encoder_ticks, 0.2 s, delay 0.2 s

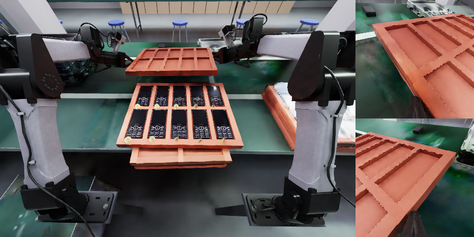R joints 3 134 116 -17 -32 -12, 628 -181 153, 66 57 -49, 58 -80 -15, 0. L joints 6 135 112 -16 44 12, 616 252 135, 62 -64 -46, -60 -76 26, 0. Camera -15 2 463, 61 1 -79, 1 -100 -1
2087,3573,3364,1858,1686,1915,0,2114,3580,3326,1870,2553,2185,0

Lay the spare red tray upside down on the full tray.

2084,3440,3189,1951,1581,1911,0,2096,3439,3155,1967,2621,2189,0
